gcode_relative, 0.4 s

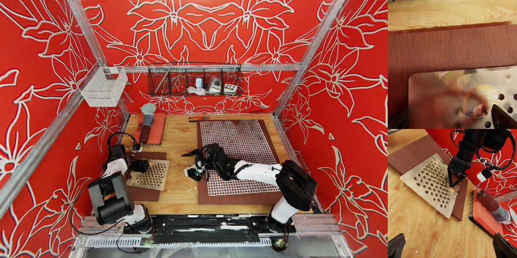R 234 108 157, 15 91 -38, 69 18 70, 94. L 298 380 46, 47 -16 -87, -18 -98 8, 89. Camera -136 63 872, 65 1 -76, 0 -100 -1

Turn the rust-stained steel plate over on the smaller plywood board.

T1 G91 G1 X0.0 Y0.0 Z0.0 A0.0 B0.0 C0.0 S93.9
T2 G91 G1 X-7.5 Y-8.6 Z-1.7 A-0.3 B-0.1 C-0.2 S89.7
